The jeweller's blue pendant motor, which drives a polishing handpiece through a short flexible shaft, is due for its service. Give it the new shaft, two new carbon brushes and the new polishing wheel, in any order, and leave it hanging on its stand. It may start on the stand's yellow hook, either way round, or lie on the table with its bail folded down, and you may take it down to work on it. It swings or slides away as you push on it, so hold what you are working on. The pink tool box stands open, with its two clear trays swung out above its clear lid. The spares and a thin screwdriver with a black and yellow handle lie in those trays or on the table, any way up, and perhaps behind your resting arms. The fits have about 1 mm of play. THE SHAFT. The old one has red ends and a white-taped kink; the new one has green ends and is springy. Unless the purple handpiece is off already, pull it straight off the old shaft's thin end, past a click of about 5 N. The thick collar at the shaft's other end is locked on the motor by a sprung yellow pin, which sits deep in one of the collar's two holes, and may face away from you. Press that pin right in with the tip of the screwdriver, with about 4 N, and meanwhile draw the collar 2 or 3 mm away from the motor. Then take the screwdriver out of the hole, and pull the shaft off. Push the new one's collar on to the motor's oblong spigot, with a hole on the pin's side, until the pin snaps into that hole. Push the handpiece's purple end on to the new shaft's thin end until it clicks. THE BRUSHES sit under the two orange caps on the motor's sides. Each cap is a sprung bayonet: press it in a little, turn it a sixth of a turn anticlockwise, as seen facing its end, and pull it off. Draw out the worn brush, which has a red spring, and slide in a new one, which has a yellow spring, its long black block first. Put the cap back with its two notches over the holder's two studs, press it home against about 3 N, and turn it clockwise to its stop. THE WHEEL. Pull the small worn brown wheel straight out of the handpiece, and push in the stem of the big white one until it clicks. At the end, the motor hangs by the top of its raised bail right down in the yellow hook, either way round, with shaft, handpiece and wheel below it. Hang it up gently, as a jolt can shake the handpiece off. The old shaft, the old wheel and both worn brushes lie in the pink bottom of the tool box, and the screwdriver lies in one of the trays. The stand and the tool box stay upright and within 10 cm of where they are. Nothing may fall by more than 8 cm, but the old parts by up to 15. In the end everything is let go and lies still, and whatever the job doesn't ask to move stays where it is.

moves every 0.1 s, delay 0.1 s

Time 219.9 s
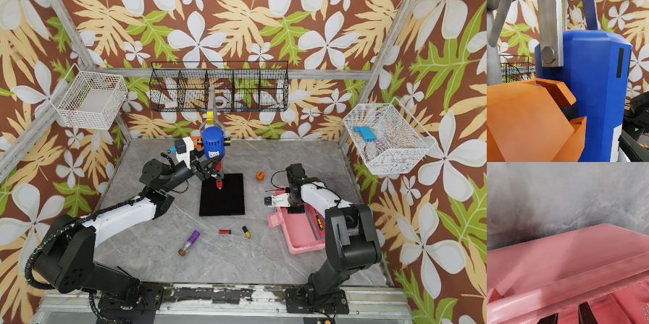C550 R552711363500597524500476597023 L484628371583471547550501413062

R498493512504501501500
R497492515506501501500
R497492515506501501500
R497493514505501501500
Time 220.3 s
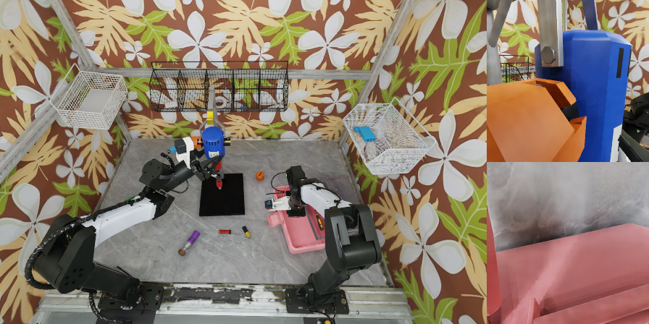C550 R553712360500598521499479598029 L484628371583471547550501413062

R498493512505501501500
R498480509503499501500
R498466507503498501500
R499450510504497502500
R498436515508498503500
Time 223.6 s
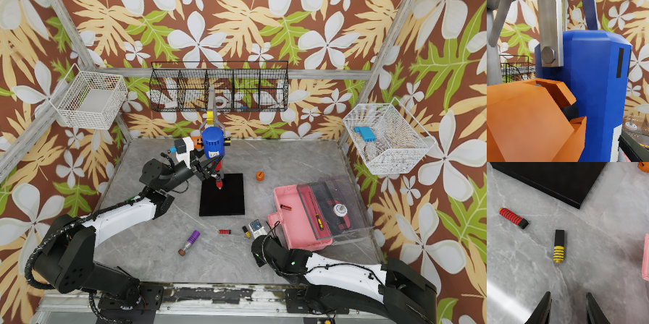C550 R516708328469570565587493549033 L484628371583471547550501413062

R481474510505502512500
R481473510505502512500
R480473511505502513500
R480473511505502513500
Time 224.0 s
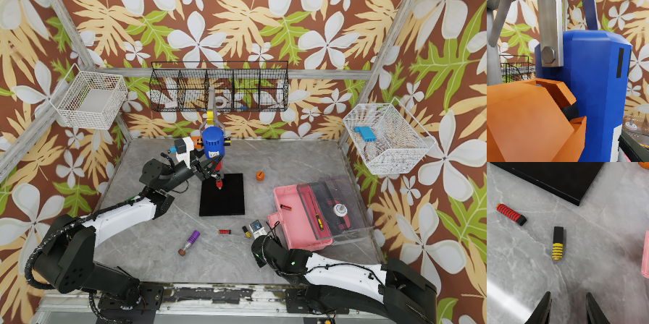C550 R517709328470571564587492549033 L484628371583471547550501413062

R480472511505502513500
R480472511505502513500
R480472511505502513500
R480472511505502513500
R480472511505502513500
R481474510505502513500
R482475510505502512500
R482475510505502512500
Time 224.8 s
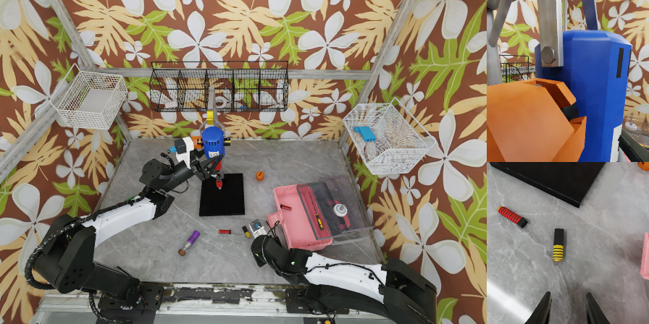C550 R516708328470570564587493549033 L484628371583471547550501413062

R482475510505501512500
R482475510505501512500
R482475510505501512500
R482475510505501512500
R482475510505501512500
R483477509505501511500
R485479508505501510500
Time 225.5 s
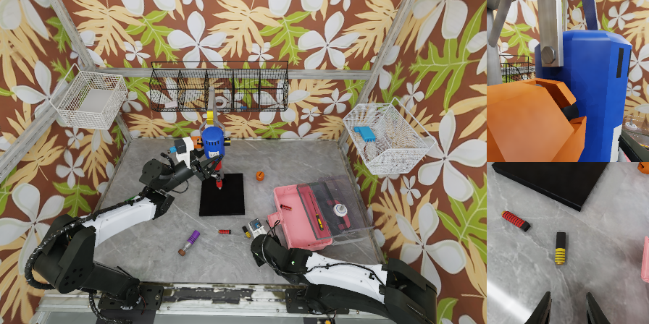C550 R516707328468569565587494549033 L484628371583471547550501413062

R486480508504501509500
R486481508504502509500
R487481508504502509500
R487482507504502509500
R487482507504501509500
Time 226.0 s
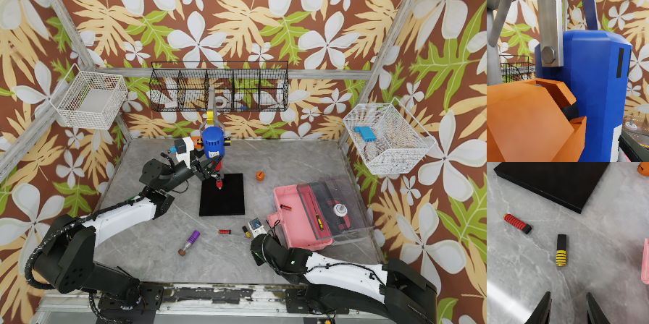C550 R515706329468569565587495549033 L484628371583471547550501413062

R487482508504501509500
R488482507504501508500
R488482507504501508500
R487482507504501508500
R488482507504501508500
R488482507504501508500
R488482507504501508500
R488482507504501508500
R500500500500500500500
R500500500
R501502499
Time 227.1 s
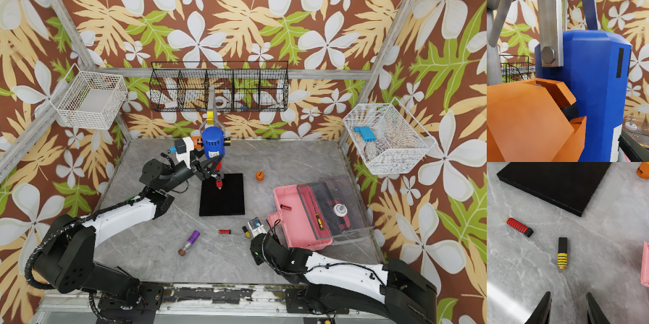C550 R514705329467568565587496548033 L484628371583471547550501413062

R501502499
R498498501501500501500
R493490504503501505500
R490486506504501507500
R490486506504501507500
R492488505503501506500
R493490504502501505500
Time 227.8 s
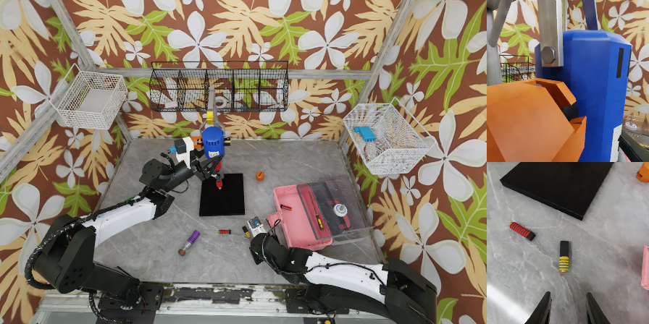C550 R514704329466567566587497548033 L484628371583471547550501413062

R494491504502501504500
R495491503502501504500
R495492503502501503500
R496493503502501503500
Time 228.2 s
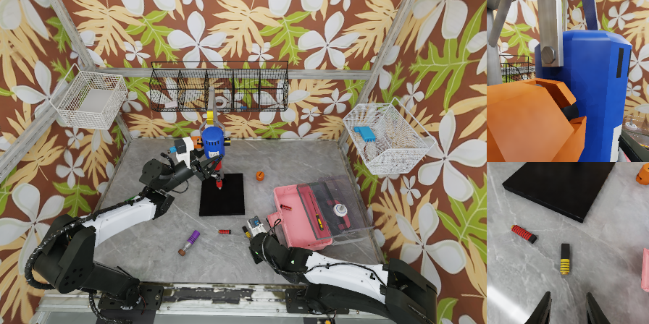C550 R513704330465566567588498548033 L484628371583471547550501413062

R496493503502501503500
R496494503502501503500
R496494503502501503500
R496494503502501503500
R496494503502501503500
R497494503502501503500
R497495502
R498495502
R498496502
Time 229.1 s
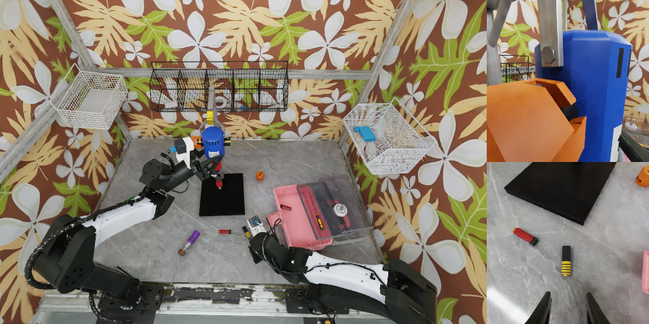C550 R512703330464565567588499548033 L484628371583471547550501413062

R498496502
R498496502
R498496502
R498496502
R499496502
R499497501
R499497501
R499497501
R499497502
R499497502
R499497501
R500498501
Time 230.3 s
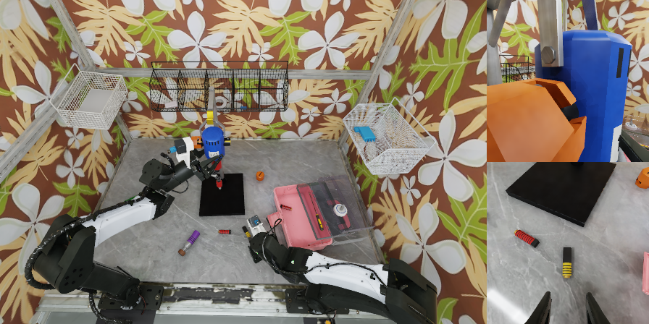C550 R512702330463564567588500548033 L484628371583471547550501413062

R500498501
R500498501
R500498501
R500498501
R500498501
R500498501
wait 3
R493505505501499502500
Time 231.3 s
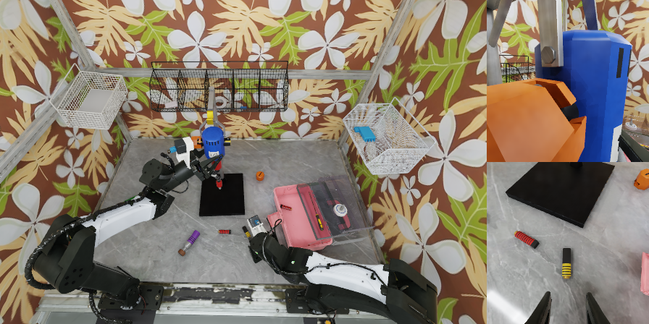C550 R512702330464564568588500547033 L484628371583471547550501413062

R487512509502497504500
R485522512502497503500
R488529510501497502500
R492522506501497502500
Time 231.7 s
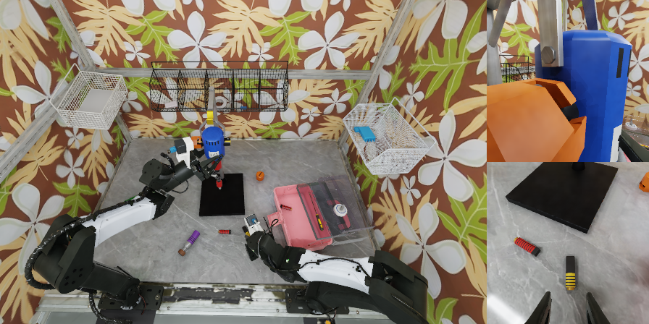C550 R509706333463562569588500547033 L484628371583471547550501413062

R492516505501497503500
R494514504501497502500
R497519503499497500500
R501518499498497498500
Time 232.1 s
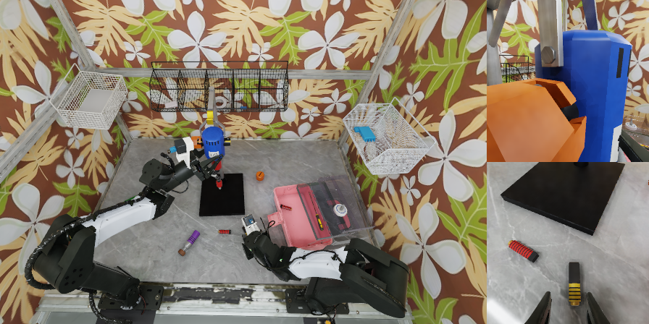C550 R506710336461560570588502547033 L484628371583471547550501413062

R503516498498497498500
R504515497498497498500
R506519496497497496500
R508522495497497495500
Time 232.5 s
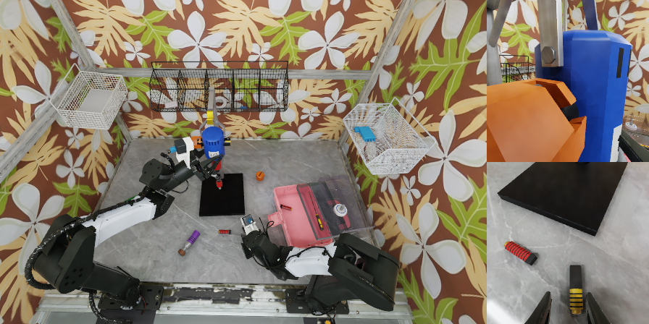C550 R506712337461560570588502547033 L484628371583471547550501413062

R507520495497497495500
R506515496497498496500
R505509497497499497500
R505507497498499498500
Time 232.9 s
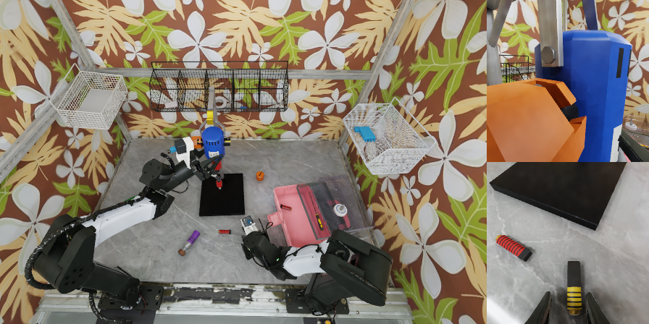C550 R506715337462562569588500547033 L484628371583471547550501413062

R505507497498499498500
R505507497498499497500
R505507497498499497500
R505507497498499497500
R505507497498499498500
R505507497498499497500
R505507497498499498500
R505507497498499498500
R505507497498499498500
R505507497498499498500
R505507497498499498500
R504507496498499498500
R503507496498499498500
R503506496498499498500
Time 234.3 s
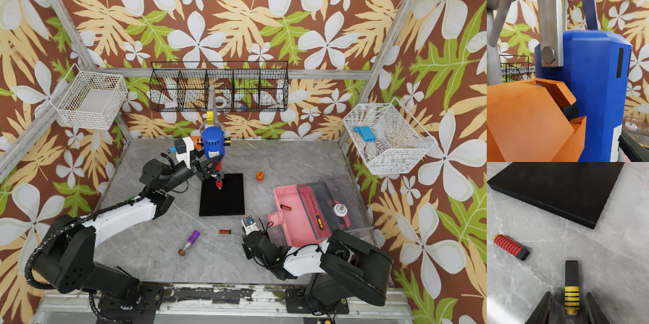C550 R507715337463562569588501547033 L484628371583471547550501413062

R502505497
R502505497
R502505497
R503504497
R502504497
R502504497
R502504498
R502504498
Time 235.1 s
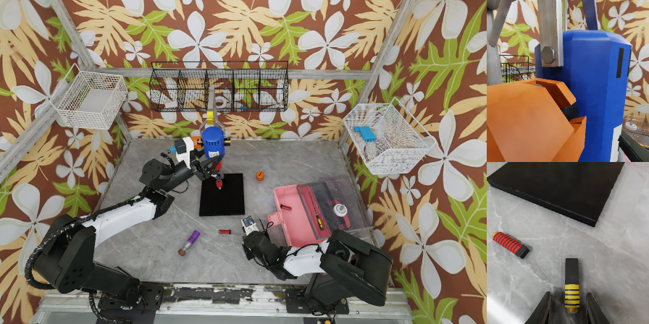C550 R507716337463563569588501547033 L484628371583471547550501413062

R502503498
R502503498
R502503498
R502503498
R502503498
R502503498
R501502499
R501502499
R501502499
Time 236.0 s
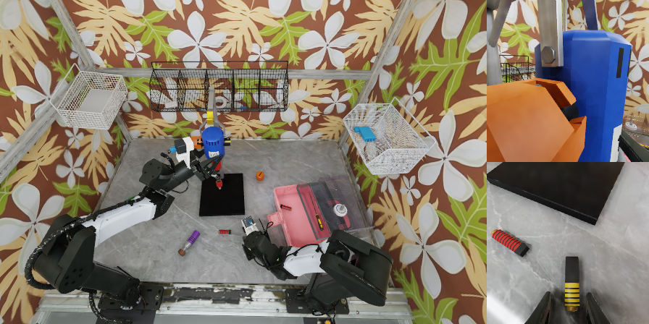C550 R507716337463563568588500548033 L484628371583471547550501413062

R501502499
R501501499
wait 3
R501501499500499499495
R501501499500500500495
R501501499500500500495
R501501500500500500495
R501501500500500500495
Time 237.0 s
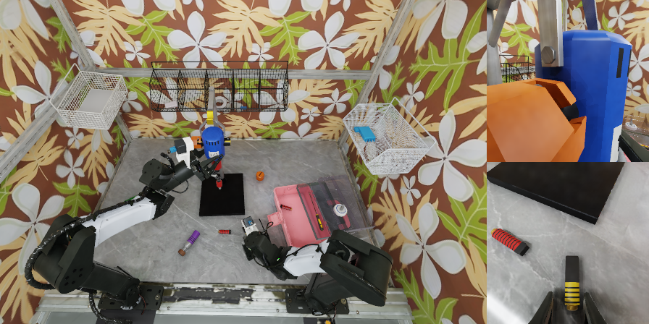C550 R507716336463564568588500548028 L484628371583471547550501413062

R501501500500500499495
R501501500500500499495
R501501500500500499495
R501501500500500499495
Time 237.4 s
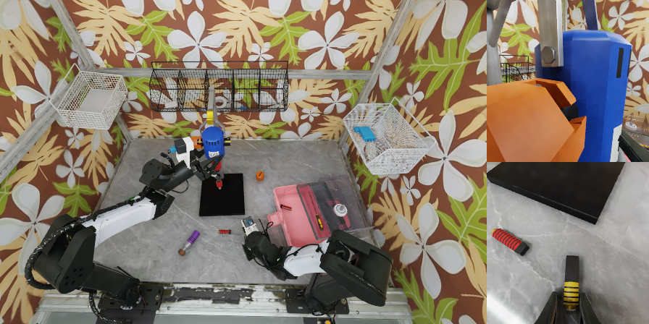C550 R507716336463564568588500548021 L484628371583471547550501413062

R501501500500500499495
R501501500500500499495
R501501500500500500495
R501501500500500500495
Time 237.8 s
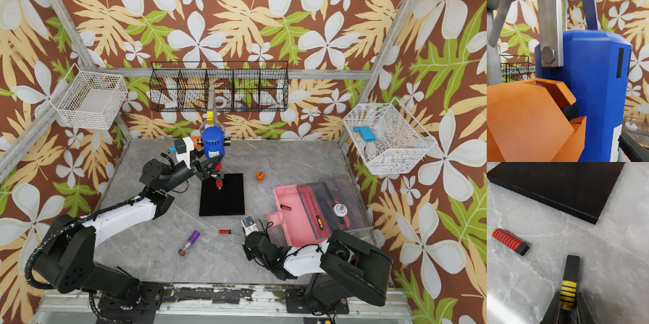C550 R507716336463564568588500548015 L484628371583471547550501413062

R501501500500500500495
R501501500500500500495
R501501500500500500508
hold
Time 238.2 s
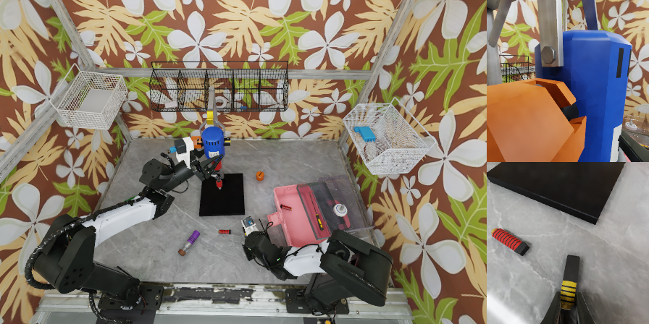C550 R507716336463564568588500548014 L484628371583471547550501413062

hold
hold
R502502499499500499500
R503504498499500498500
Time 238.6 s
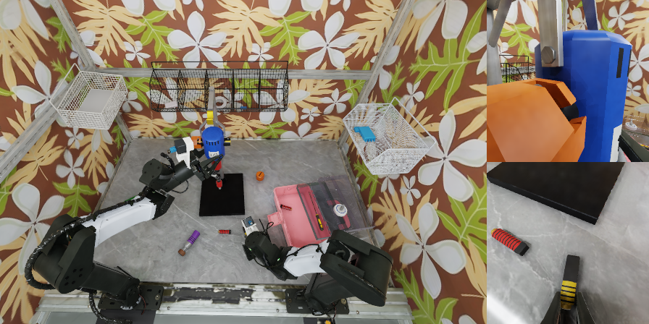C550 R507716337463563568588500548014 L484628371583471547550501413062

R504496497498500497500
R505488497497500495500
R504476497498500496500
R499466500
R494466503501500501500
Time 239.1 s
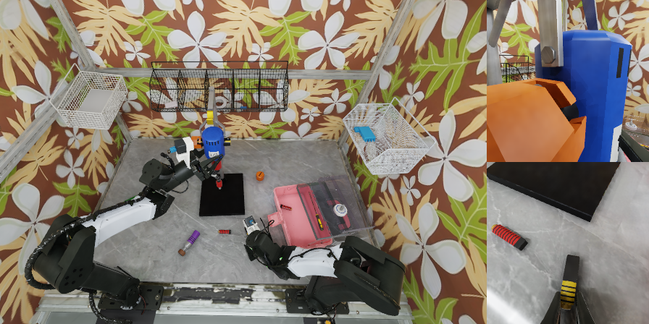C550 R509713335464566567588499548014 L484628371583471547550501413062

R494471504501500502500
R496486502
R497493501
R495493502
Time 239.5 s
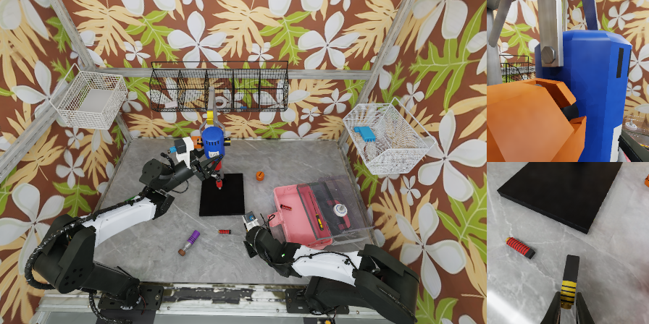C550 R509707336464565567588499548014 L484628371583471547550501413062

R494492502
R494492503
R494492503
R494492502
R494492502
R494492502
R494492503
R494492503
R494492503
R494492503
R494492503
R495492503
R493483506504494500500
R491474509507488497500
R489453518514481496500
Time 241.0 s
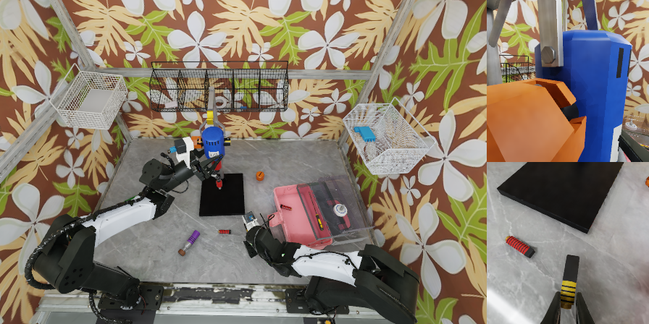C550 R509706336464565566587497550014 L484628371583471547550501413062

R487437524519475495500
R489424529526472493500
R490418528531469491500
R492417525535468488500
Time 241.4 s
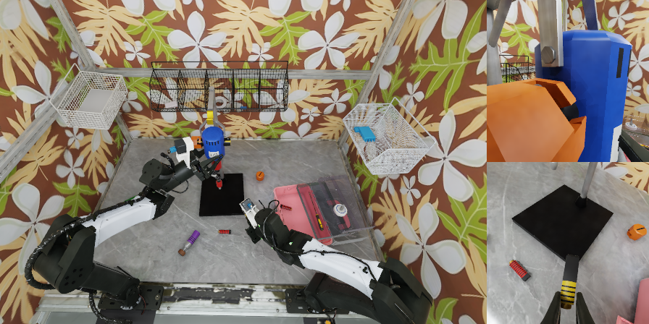C550 R508688346454554570576483563014 L484628371583471547550501413062

R494415523539467487500
R494408523545469485500
R493402523551470485500
R494402520554472483500
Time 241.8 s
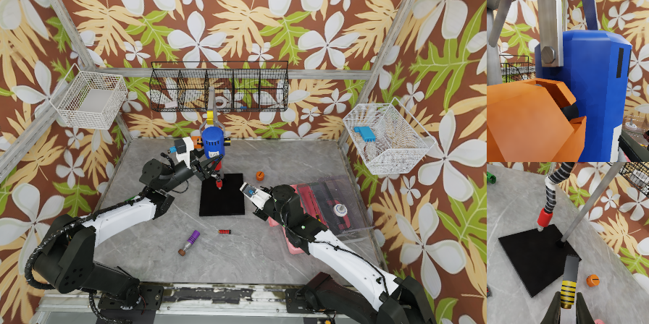C550 R510664357443537573555451567014 L484628371583471547550501413062

R496405519556474481500
R498414515554478480500
R499419511553480479500
R498429507549483481500
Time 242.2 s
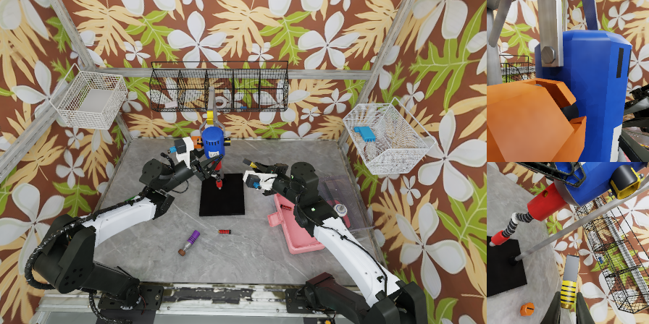C550 R512640366433515572529415544014 L484628371583471547550501413062

R498436504545485483500
R495450502538487486500
R495459501532489488500
R488468499523492492500
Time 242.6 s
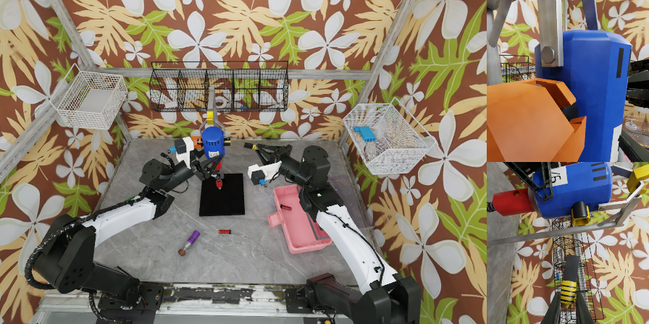C550 R513625370426502567508401512014 L484628371583471547550501413062

R484474497516494496500
R482479497511497499500
R480483498507499501500
R487485499505500502500
